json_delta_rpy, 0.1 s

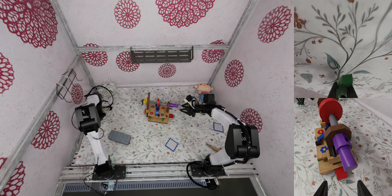R 364 -195 173, 41 77 -49, 88 -48 -2, 37. L 375 445 31, -16 20 -97, -73 -68 -2, 13. Camera -133 65 891, 64 -1 -77, -3 -100 -1

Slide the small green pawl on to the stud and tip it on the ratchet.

{"right": {"position": {"x": -7.1, "y": 4.9, "z": 6.0}, "rotation": {"roll": 1.1, "pitch": -0.1, "yaw": 0.7}, "grip": 0.39}, "left": {"position": {"x": 6.7, "y": -10.3, "z": 3.0}, "rotation": {"roll": 0.1, "pitch": -2.8, "yaw": 1.1}, "grip": 0.00}}
